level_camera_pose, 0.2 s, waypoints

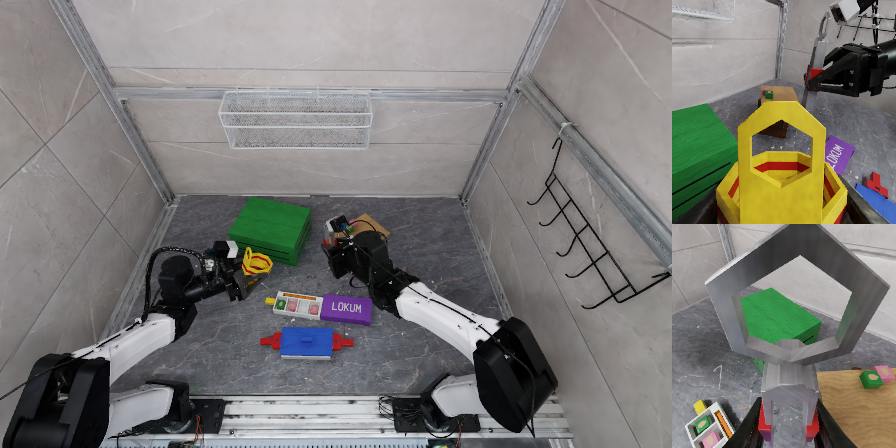R -6 659 490, -57 36 74, 79 0 61, 31. L -193 678 435, 85 12 51, 52 -11 -84, 67. Camera 877, 1 76 65, 100 -1 0
R499665372443536574579500561031 L452669359585512551552489416067

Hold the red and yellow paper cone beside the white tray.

R504658380467532589594501535029 L452670359585512551552489416060
